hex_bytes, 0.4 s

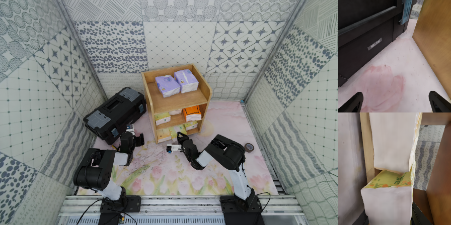R 67 851 500, -32 29 90, -11 -96 27, 45. L -225 830 498, -1 49 87, 100 -6 4, 91. Camera 900, 0 77 64, 100 0 0

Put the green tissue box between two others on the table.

7FF8267E57DA800803BB9800800800800800800000
